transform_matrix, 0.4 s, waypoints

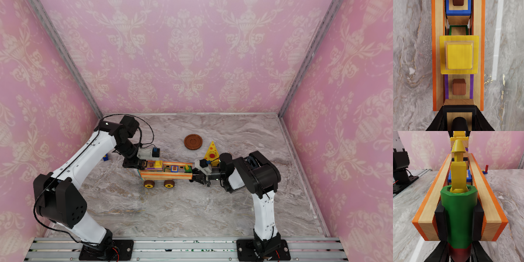R 293 -21 62, 1 99 -13, 100 -1 -1, 26. L 292 183 161, 1 -26 -97, -100 -1 0, 31. Camera -114 -57 872, 64 1 -77, 0 -100 -1
right matrix: 0.007 1.000 0.013 0.293 0.134 -0.014 0.991 -0.021 0.991 -0.005 -0.134 0.062; gripper: 0.026
left matrix: 0.009 -1.000 0.005 0.292 -0.966 -0.010 -0.260 0.183 0.260 -0.003 -0.966 0.161; gripper: 0.031

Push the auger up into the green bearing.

right gripper: 0.016
left matrix: 0.006 -1.000 0.007 0.293 -0.965 -0.008 -0.261 0.182 0.261 -0.005 -0.965 0.161; gripper: 0.057
